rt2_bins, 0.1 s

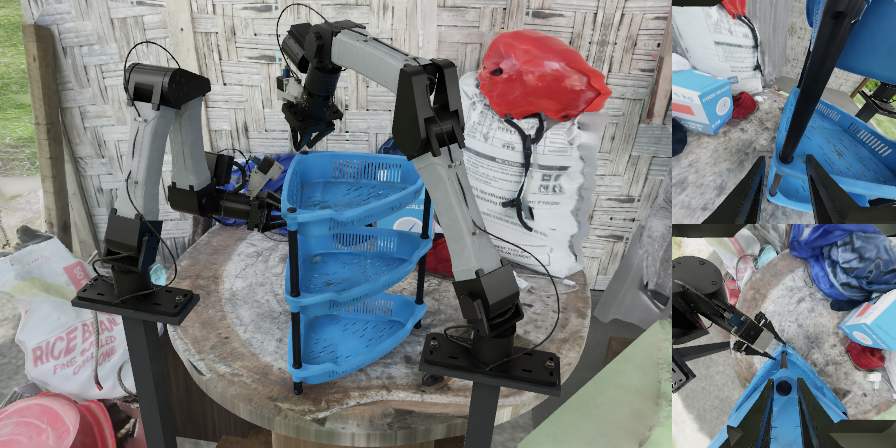R 309 92 407, 26 32 -91, 78 -62 0, 26. L 301 115 248, 26 -94 -20, -93 -30 19, 44. Camera -818 -287 879, 85 23 -48, 27 -96 0

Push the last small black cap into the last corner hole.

0 128 128 130 128 127 128 172 126 134 130 131 128 128 130
